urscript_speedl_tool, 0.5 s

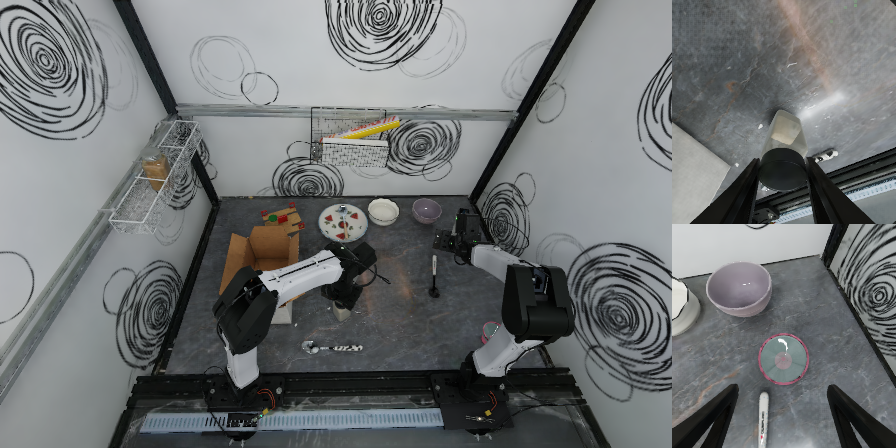R 424 784 587, 18 71 68, 97 -1 -24, 90. L 34 791 359, 3 100 6, 87 0 -49, 48. Camera 884, 2 77 64, 100 -2 0

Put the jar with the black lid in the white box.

speedl(in_tool([0.000, 0.000, 0.000, 0.00, 0.00, 0.00]), a=5) # right
rq_move(0) # right
speedl(in_tool([0.003, 0.002, 0.001, 0.00, -0.01, 0.00]), a=5) # left
rq_move(142) # left
